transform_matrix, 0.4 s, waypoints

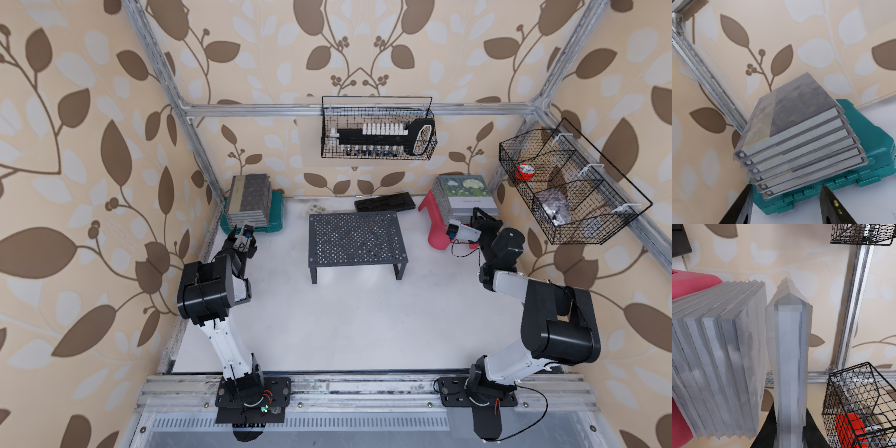R 463 -370 227, 100 0 1, -1 1 100, 12. L 464 402 144, 100 8 0, 7 -86 -50, 44. Camera -120 71 887, 63 1 -77, 0 -100 -1
right matrix: -0.004 -0.007 1.000 0.463 1.000 0.007 0.004 -0.370 -0.007 1.000 0.007 0.227; gripper: 0.012
left matrix: 0.038 0.070 0.997 0.464 -0.503 -0.861 0.080 0.402 0.864 -0.504 0.003 0.144; gripper: 0.044

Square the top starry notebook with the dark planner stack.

right matrix: -0.066 -0.002 0.998 0.480 0.998 0.008 0.066 -0.389 -0.008 1.000 0.002 0.215; gripper: 0.000
left matrix: 0.025 0.080 0.997 0.458 -0.501 -0.861 0.081 0.404 0.865 -0.502 0.018 0.153; gripper: 0.045
